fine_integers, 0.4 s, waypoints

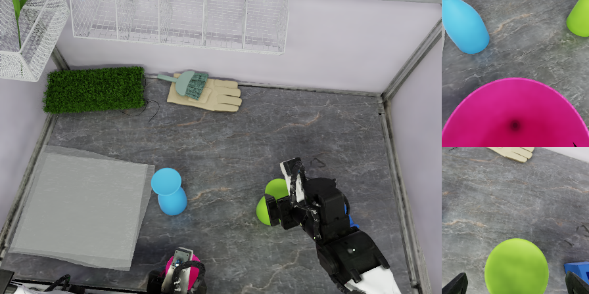R 281 -175 205, 67 30 -68, 42 -91 2, 90. L 87 45 131, 68 -14 -72, -20 -98 0, 80. Camera 14 -29 913, 47 2 -88, 8 -100 2
28135,-17540,20545,-26775,-6055,-11809,9017,8722,4527,13140,28362,-2911,11389,7989

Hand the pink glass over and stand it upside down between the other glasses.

27752,-17771,20545,-26843,-6093,-11748,9080,8905,4743,13140,28421,-2830,11387,6698
